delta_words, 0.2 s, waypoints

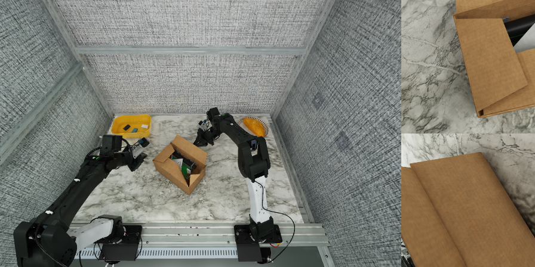R -29 735 521, -73 68 -10, 67 73 9, 0. L -261 687 421, 44 71 55, 64 18 -75, 0. Camera 873, 0 78 63, 100 0 0

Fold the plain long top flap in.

R left 28 up 23 near 25 tipaway 2 tipleft 1 L right 6 up 7 near 47 cw 11 tipright 12
